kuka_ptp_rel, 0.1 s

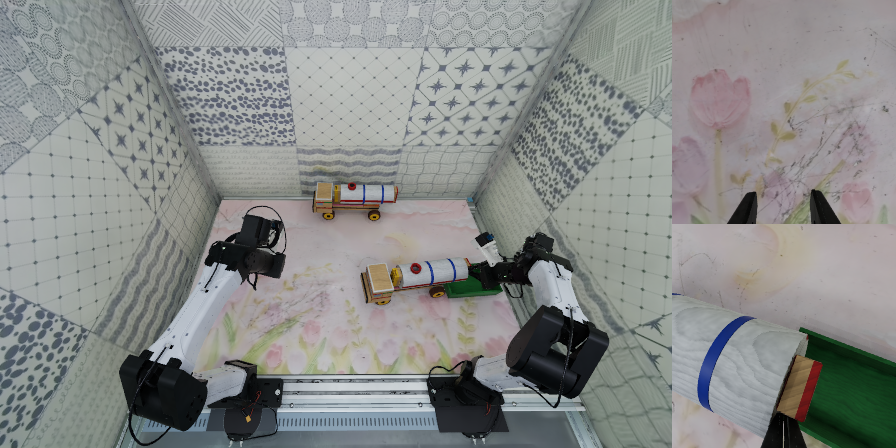R joints -32 82 62 -56 -38 -52, 300 -365 149, 47 42 -77, 46 -87 -18, 0. L joints -14 71 69 -58 0 1, 297 230 204, 45 -14 -88, -28 -96 1, 33. Camera -112 59 894, 63 -1 -78, -1 -100 0

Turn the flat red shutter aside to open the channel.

R: PTP_REL {A1 0.85, A2 0.75, A3 0.86, A4 0.42, A5 0.46, A6 1.13}
L: GRIP(33.8)
